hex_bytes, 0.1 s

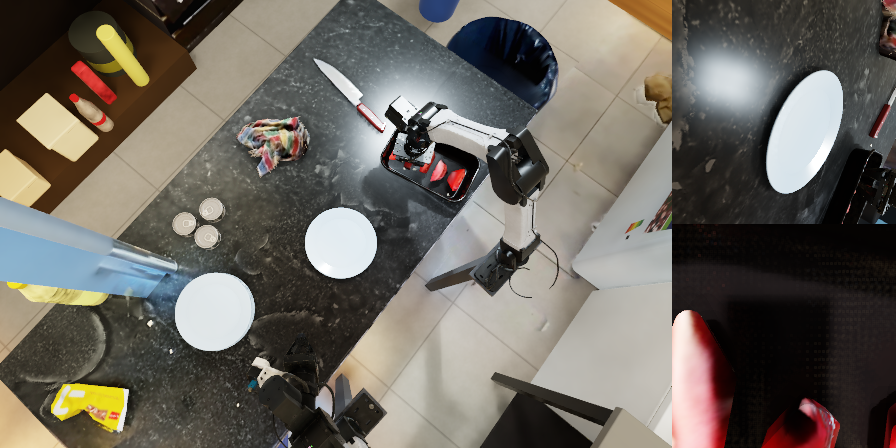R 209 1117 446, 0 100 -1, 96 0 -29, 35. L -76 980 -47, -5 65 76, -7 -76 64, 19. Camera 1143, 0 97 23, 100 0 0

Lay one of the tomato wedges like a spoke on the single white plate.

800800800800800800A30800800800800800800CA5
